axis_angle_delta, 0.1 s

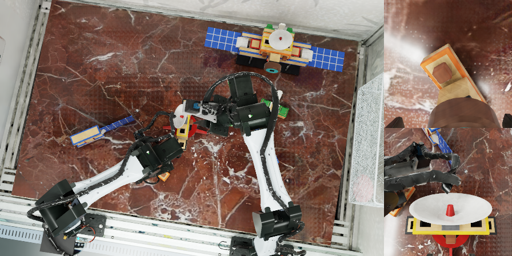R 351 -45 246, -2 70 -71, 100 2 -1, 27. L 204 78 60, -2 3 -100, 52 -85 -3, 77. Camera 126 -62 1361, 17 3 -98, 15 -99 0

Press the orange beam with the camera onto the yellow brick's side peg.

right position: 0.0 0.0 0.0; rotation: -0.87 0.26 -0.42 0.2; gripper: 2.8
left position: 0.4 -0.6 -0.6; rotation: -0.83 -0.51 0.24 1.9; gripper: 7.7
